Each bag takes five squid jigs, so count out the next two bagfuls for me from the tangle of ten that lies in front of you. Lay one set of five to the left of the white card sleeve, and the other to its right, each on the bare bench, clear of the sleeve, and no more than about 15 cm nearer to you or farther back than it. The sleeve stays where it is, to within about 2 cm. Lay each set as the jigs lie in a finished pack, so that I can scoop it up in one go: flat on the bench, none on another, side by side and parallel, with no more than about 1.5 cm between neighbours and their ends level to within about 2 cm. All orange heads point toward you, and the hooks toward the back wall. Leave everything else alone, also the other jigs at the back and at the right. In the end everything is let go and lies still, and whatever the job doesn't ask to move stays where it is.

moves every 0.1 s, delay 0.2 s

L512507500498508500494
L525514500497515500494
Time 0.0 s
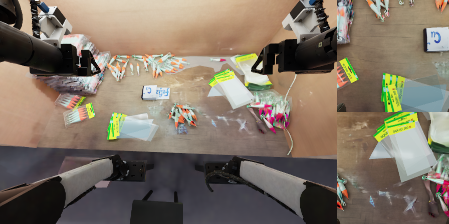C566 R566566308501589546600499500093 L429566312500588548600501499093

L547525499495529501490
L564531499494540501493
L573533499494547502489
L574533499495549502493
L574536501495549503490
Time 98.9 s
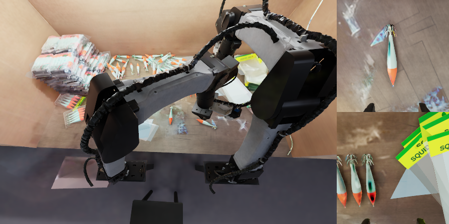C566 R546612344502599511600499492042 L531616294524596488454500411037

L504534503500497502500
L505531503
L507527503
L507525502
L506524501
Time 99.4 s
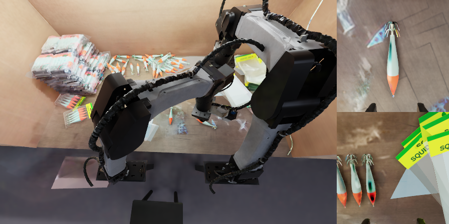C566 R546612344502599511600499492042 L531626295522597488457499410037

L505524499
L506521498
L505520497
L505519497
L504519497
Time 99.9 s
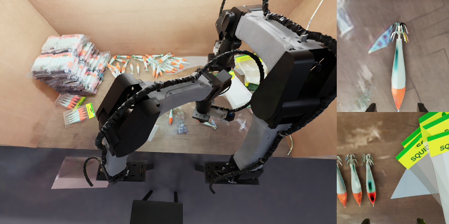C566 R546612344502599511600499492042 L533632295523597489458499409037

L504519497
L504520496
L503520496
L503520496
L502516496
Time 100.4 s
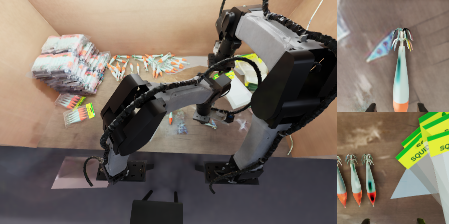C566 R546612344502599511600499492042 L534636295523597489458500409037

L502512497
L501509497
L501508497
L500508497
L500508496
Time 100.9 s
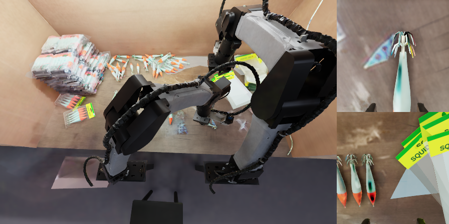C566 R546612344502599511600499492042 L534638295523597489458500409037

L500508497
L499506497
L499503499
hold
hold
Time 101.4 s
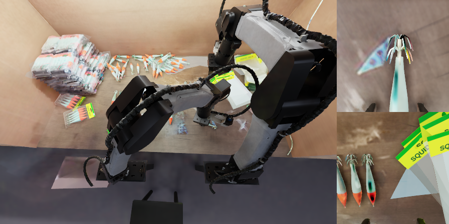C566 R546612344502599511600499492042 L534640294522597489458499409037

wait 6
L500499500500500500471
L500499500500500500471
L499499500500500500486
L500499500500500500495
L500499500500500500495
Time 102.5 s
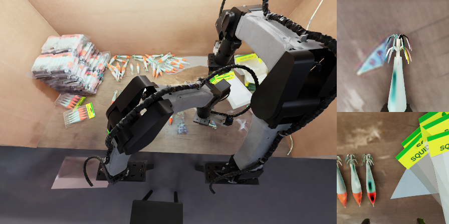C566 R546612344502599511600499492042 L535640294522597489458499409014

L500499500500500500495
L500488500500500500504
L500477500
L500461501
L502445502
L491448507501492498500
L477456510502485497500
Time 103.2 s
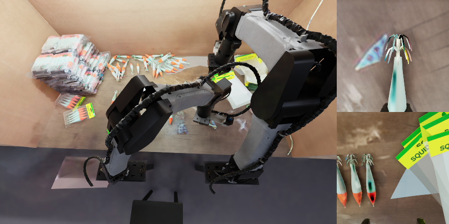C566 R546612344502599511600499492042 L534636294520597487458497409014

L453470516501471498500
L436481525501460499500
R491500492 L429487533502453499500
R481500483 L433486538504450497500
R464498468 L437485538505450496500
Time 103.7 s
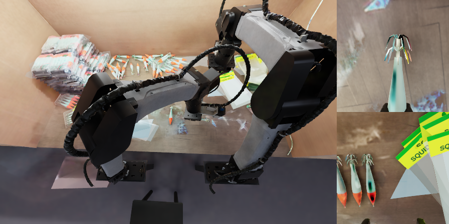C566 R546612343502599510600499492042 L515628298520598493491495401014

R450488458503501500500 L437486538506450496500
R443480455507502500500 L436487537506450497500
R444480456508503500500 L434489536506450498500
R448486457507505500500 L432492536506450498500
R450491457505506500500 L431495536506450499500
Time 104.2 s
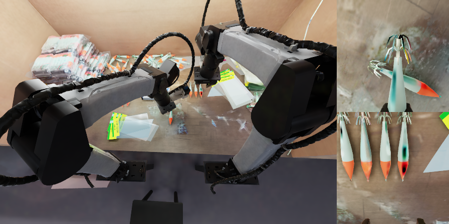C566 R526614326502600507600498497042 L486628310519598508553497415014

R450495456505507500500 L430499536505451499500
R449495455505507500500 L430501536506451499500
R454493459505507500500 L435501533506455500500
R459491464506508501500 L440502530505458500500
R472490475506508501500 L455500524504468500500
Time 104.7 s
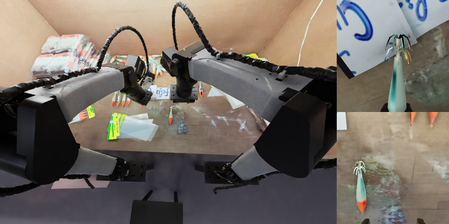C566 R502616305503600506600497499042 L457630321509598519594499465014

R482490483505507501500 L466498520504476501500
R493493493505507501500 L481496517505486501500
R499495500505505500500 L490497516505492501500
R502495502505504500500 L494496515505496501500
R502494503504502500500 L495495513505497501500
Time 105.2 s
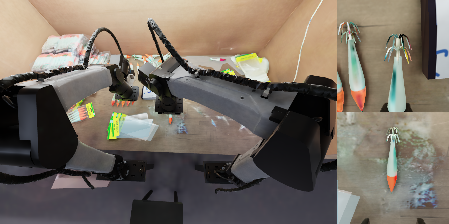C566 R493616297502600507600498494042 L445633324503598520600499493014

R502493502504501500500 L495493512505497501500
R502493502504501500500 L495492511505498501500
R502493502504501500500 L495493510504498501500
R502493502504501500500 L495493510504498501500
R502493501504500500500 L496493509504499501500
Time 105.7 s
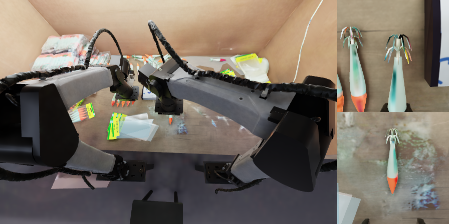C566 R493617297503600508600498492042 L445633325502598521600499494014

R501493501 L497494508503499500500
R501495500 L499495506
R501498501 L499496503
hold
hold
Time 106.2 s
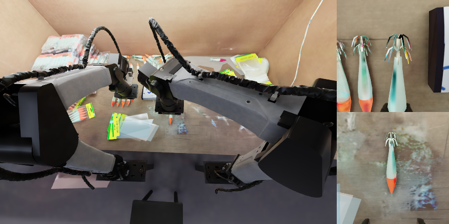C566 R494615298502599512600498492042 L444631328501597524600500496014

hold
R500508501499500500495 L499502498
R500515503500500500495 L497504498
R499522505 L495507497500499500500
R498526508 L495510495
R497527509 L497512493
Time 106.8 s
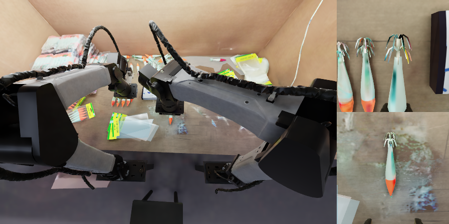C566 R494618297503599512600498492038 L443631328501597525600500497014

R497530509 L498513493
R498530508 L499512494
R499528508 L499512495
R499525508 L500513494
R500523508 L500514494
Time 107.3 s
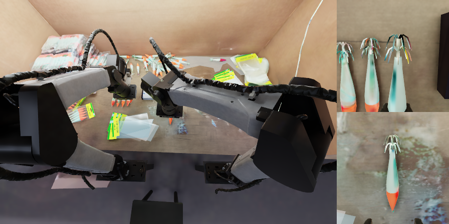C566 R494626299502599512600499492038 L442633328501596526600500498014

R500522507 L501515494
R501520506 L501516493497501500500
R501520505 L501517493497501500500
R501519504 L501517493497501500500
R502519504 L501515493497501500500
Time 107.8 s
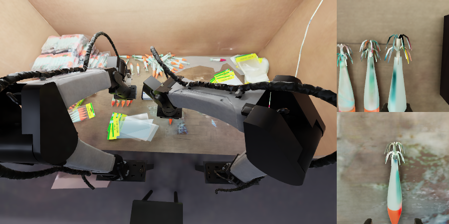C566 R493631300501599513600500492038 L442635328501596527600500498014

R502519504 L501513493497501500500
R503519504 L501511493497501500500
R503520504 L501511492497501500500
R503517503 L501509492497501500500
R502513503 L501505495
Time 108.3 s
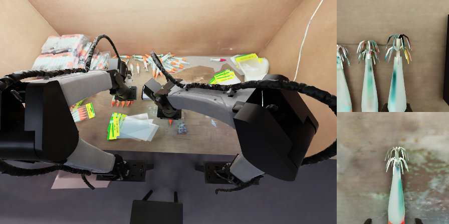C566 R493635301501599514600500492038 L442637328501596526600500498014

R502510503
R503509502
R503509502
R503509501
R503508501
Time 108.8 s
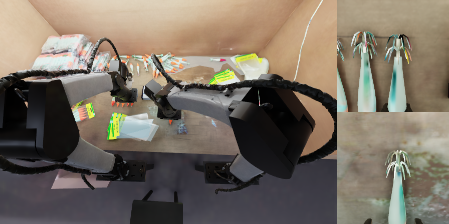C566 R493637301501599514600500492038 L442639327501597525600500498014

R501504501
hold
hold
hold
R499500500500501500472 L500500500500500500514
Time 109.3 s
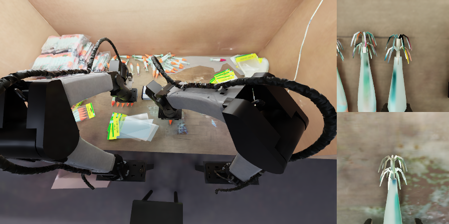C566 R494639301503599512600498493038 L442639327501597525600500498014

R499500500500501500472
R499499500500501500486
R499499500500501500495 L500500500500500500490
R499499500500501500495 L500500500500500500490
R499499500500501500495 L500500500500500500494
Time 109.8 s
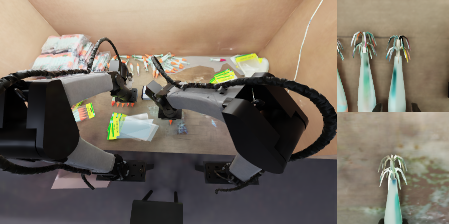C566 R494639301503599512600498493015 L442639327501597525600500498023

hold
hold
hold
R500488500 L500496501
R500477500 L501492502
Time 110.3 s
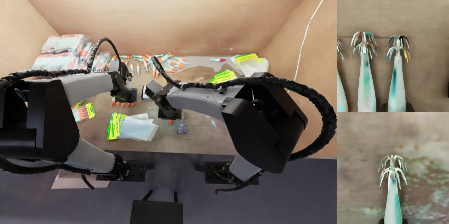C566 R494639301503599512600498492015 L442639327501597525600500498018

R500462500 L501484503
R501450499 L501476504
R507455512 L500466506
R513464524501499501490 L500460504
R523481548500498500490 L492449499501500500500
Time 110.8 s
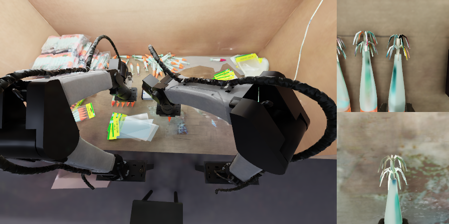C566 R492628303503599512600498491015 L442636327501597523600500498018

R530492564499496499504 L484441495500500500500
R529509575498494499500 L470440489498501500510
R528521575498491499500 L459444483495502500510
R518519554498490500490 L466464480494503500528
R510512535498490500490 L478480480494504499522
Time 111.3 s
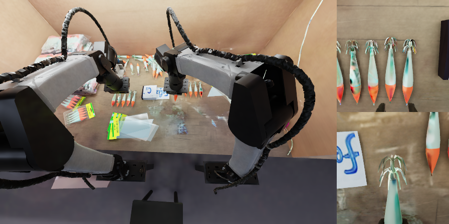C566 R503626332504599514599498487015 L433617328499597524600501499027

R501504515499492501504 L494494484496504498523
R495502504499493502500 L501497491499504498512
R496503498499495502500 L504496496501503499506
R496503497499496502490 L503495497
R496503497499497502490 L502493498
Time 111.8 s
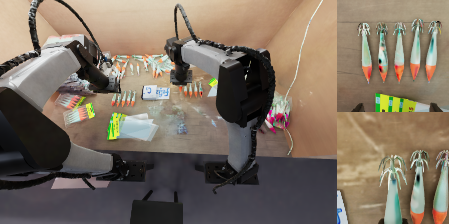C566 R507629341504599514600497492015 L427615324500598518600501496059

R496503497499497502504 L502493499
R496503497499497502500 L502493499
R496503497499497502500 L502493499
R497503497498498502490 L502493499
R498502498 L502494499
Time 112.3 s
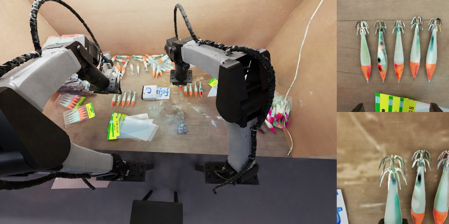C566 R507630341504599513600497493015 L427615324500598518600501496059

R499501499499499501504 L501497499
L501500498
hold
R501501500500500499490
hold
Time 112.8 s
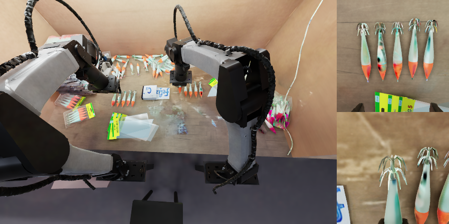C566 R506630340502599512600499495015 L428614324500598520600500496059

R502503500500500499504
R503506501
R505509501500499499500
R505510501500499499490
R504510502
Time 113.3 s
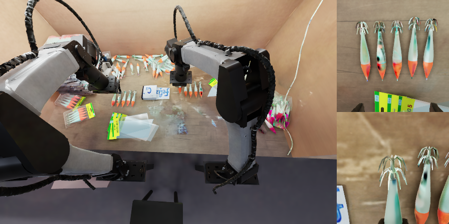C566 R507631340502599511600498496015 L428614323501598519600500496059

R503509503501499500504
R503509503
R503509502
R502507503501500500490
R502507503
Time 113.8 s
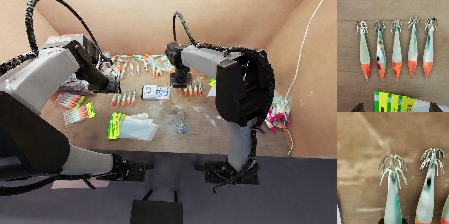C566 R507634340502599512600498497015 L428614323501598519600500496059

R502507502500500500504
R503508501
R503508501
R502508501500501500490
R502506502
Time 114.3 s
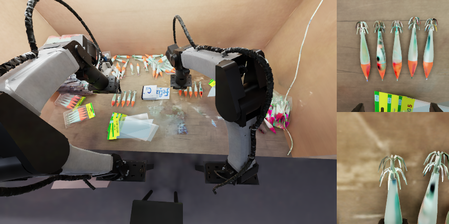C566 R507637340502599512600498498015 L428614323500598520600500496059

R502504501500501500504
R502503501
R502502501
R502502501500501500490
R502502501
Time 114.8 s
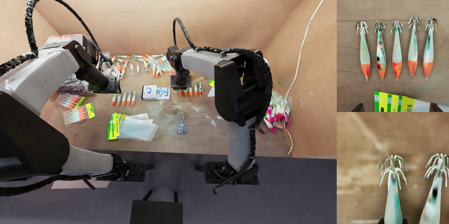C566 R507638340502599512600498498015 L428614323500598520600500496059

R502502500500501500504
R502502500
hold
R500500500500500500490
hold
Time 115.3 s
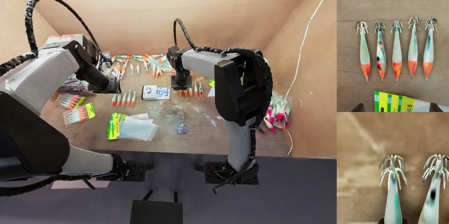C566 R508638340502599512600498497015 L428614323500598520600500496059

R500499500500500500504
R500499500500500500514
hold
R500499500500500500496
R500499501500500500490
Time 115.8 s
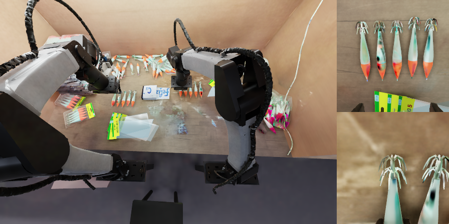C566 R508638340502599512600498497027 L428614323501598520600500496059

R499499501
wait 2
R499499502
R498494503
R497490504
R497483504
R498478502
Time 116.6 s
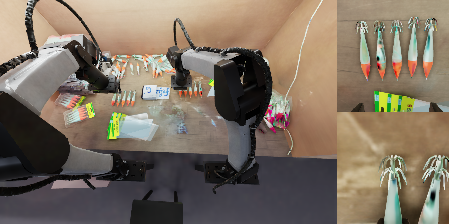C566 R507638341502599512600499497017 L428614323501598520600500496059

R499472499
R500467497
R509457492500500499500
R518449487501501499500
R534443480503501499512
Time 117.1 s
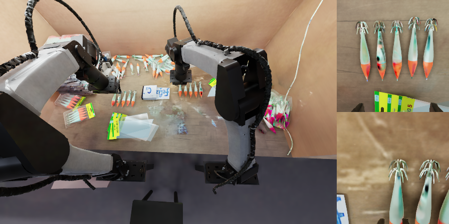C566 R506629343501599513600499497017 L428614323501598520600500496059

R545435478507502500512
R541450480507501499527
R531470483505500499522
R516492490503498498522
R507505492501498498511
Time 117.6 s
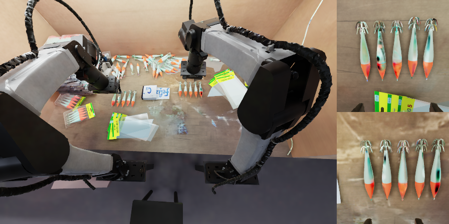C566 R520611337501598518600500492049 L428614323501598520600500496059

R503501497502498498506
R501494501504498499500
R501491501504498499500
R502492500503499499500
R502492499503499499500
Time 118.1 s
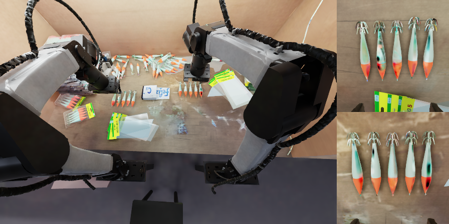C566 R521615335502599516600499494060 L428614323500598520600500496059

R502492499503499499500
R502492499503499499500
R501492499
R500494500
R500498500
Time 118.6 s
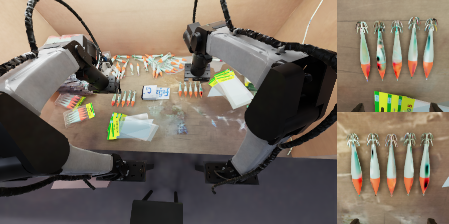C566 R522613335503598518600498494060 L428614323500598520600500496059

hold
hold
hold
hold
hold
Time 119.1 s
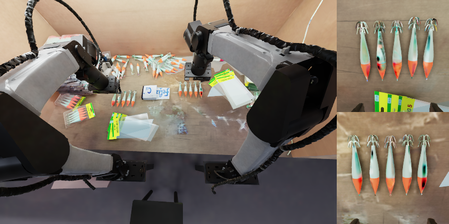C566 R522612335503598519600498494060 L428614323500598520600500496059

hold
hold
hold
hold
hold
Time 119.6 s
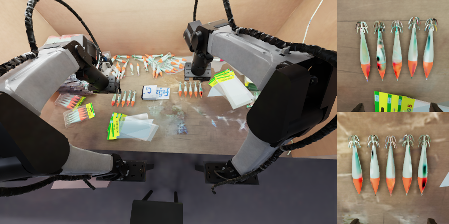C566 R522612335503598519600498495060 L428614323500598520600500496059

hold
hold
hold
hold
hold
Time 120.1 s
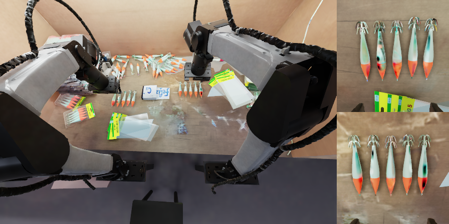C566 R522612335503598519600498495060 L428614323500598520600500496059

done
